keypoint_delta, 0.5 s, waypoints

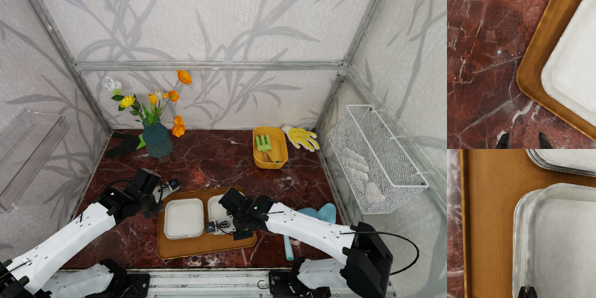R 36 765 290, -26 94 20, -19 -25 95, 3. L -239 717 373, 6 84 53, 54 42 -73, 22. Camera 864, 0 76 65, 100 0 0

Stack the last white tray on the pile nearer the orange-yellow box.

R505531497491495515493495506 L500500500502502496497498503
